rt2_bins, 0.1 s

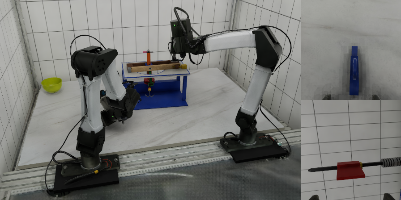R 377 -124 336, 96 -24 -11, -10 5 -99, 64. L 294 245 21, 70 51 -50, 60 -80 1, 39. Camera -759 259 685, 85 -19 -49, -22 -98 0

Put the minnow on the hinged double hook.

0 128 128 128 128 128 128 76 130 130 127 128 128 128 143
